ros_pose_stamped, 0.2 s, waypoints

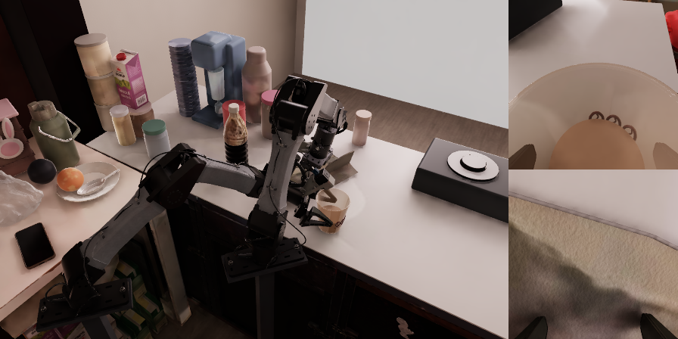R 279 -465 18, 15 14 -98, 69 -73 0, 70. L 67 -431 57, -50 -78 -37, -85 53 1, 91. Camera -616 -38 837, 75 -20 -63, -28 -96 -2
right_pose: {position: {x: 0.2792, y: -0.4646, z: 0.0179}, orientation: {x: -0.925, y: -0.367, z: -0.094, w: 0.036}}
right_gripper: {position: 0.0697}
left_pose: {position: {x: 0.0670, y: -0.4309, z: 0.0574}, orientation: {x: 0.402, y: -0.724, z: 0.268, w: 0.492}}
left_gripper: {position: 0.0911}

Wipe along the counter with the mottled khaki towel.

right_pose: {position: {x: 0.2823, y: -0.4476, z: 0.0038}, orientation: {x: -0.919, y: -0.376, z: -0.098, w: 0.068}}
right_gripper: {position: 0.0703}
left_pose: {position: {x: 0.0696, y: -0.4317, z: 0.0457}, orientation: {x: 0.414, y: -0.724, z: 0.270, w: 0.481}}
left_gripper: {position: 0.0921}
